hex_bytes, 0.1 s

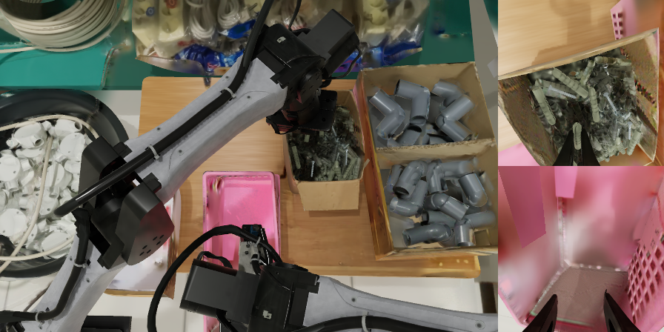R -6 656 7, -15 99 -1, 99 15 5, 42. L 99 628 305, 27 96 10, 94 -23 -25, 5. Camera 729, 0 94 35, 100 0 0

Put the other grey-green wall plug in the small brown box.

8008008008008008008AC7FD7FC80A800800800FFF
